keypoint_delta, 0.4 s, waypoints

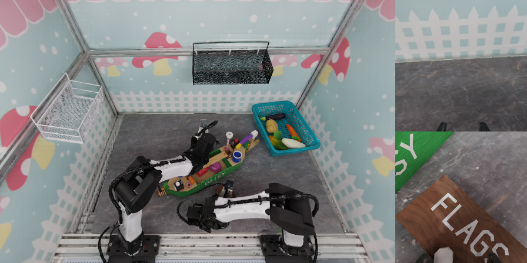R 119 823 282, 33 70 63, 90 -4 -43, 44. L 23 707 564, 4 29 96, 100 4 -5, 24. Camera 886, 0 78 63, 100 0 0

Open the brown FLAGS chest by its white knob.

R500511510496500501489504506 L500500500496500500505501500
